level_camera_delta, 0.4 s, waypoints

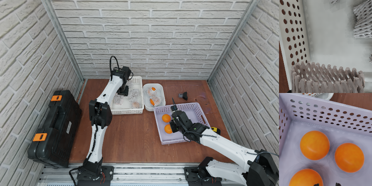R 226 775 400, -7 74 67, 95 -16 28, 17. L -143 760 605, -21 95 22, 97 23 -5, 68. Camera 897, 0 78 63, 100 0 0

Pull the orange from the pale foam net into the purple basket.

R486547478470496510563 L500500500500500500490
